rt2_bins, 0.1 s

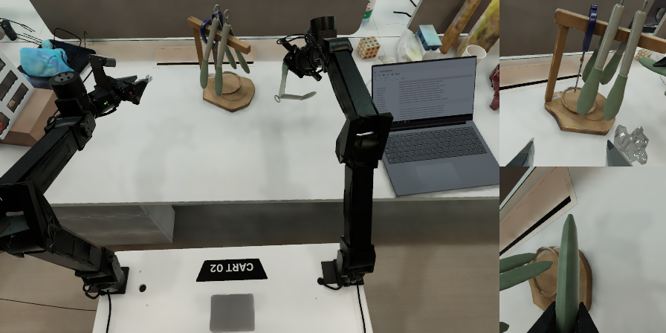R 595 -185 163, 58 41 -70, -28 -71 -65, 15. L 464 229 244, 77 -60 -23, -54 -79 29, 46. Camera -138 -47 847, 48 -1 -88, -3 -100 0

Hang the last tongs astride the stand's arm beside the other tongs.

0 126 132 130 138 134 118 255 128 128 128 128 128 128 124
